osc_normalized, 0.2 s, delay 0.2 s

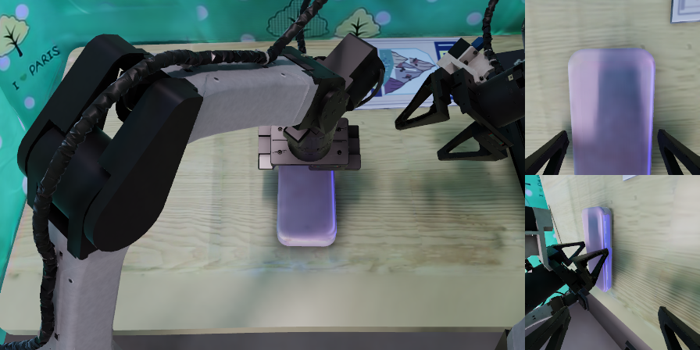R 326 -174 112, 0 71 -71, -1 -71 -71, 92. L 345 -23 36, 33 1 -94, 0 -100 -1, 92. Camera -109 -3 690, 55 6 -84, 3 -100 -4

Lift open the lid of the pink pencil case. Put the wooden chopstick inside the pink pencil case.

[0.026, 0.008, -0.039, -0.160, 0.025, -0.074, -1.00, 0.048, 0.308, 0.011, -0.014, 0.080, 0.049, -0.83]
